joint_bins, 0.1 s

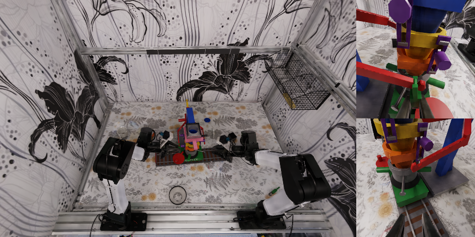R joints 7 90 35 8 -54 -42, 309 -132 104, 30 85 -42, 95 -32 1, 25. L joints -13 110 43 36 70 20, 320 64 110, 5 -98 -21, -99 -8 14, 12. Camera -129 58 897, 64 0 -77, -1 -100 -1

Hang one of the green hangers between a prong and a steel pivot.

128 130 127 131 126 128 73 128 128 128 128 128 127 0
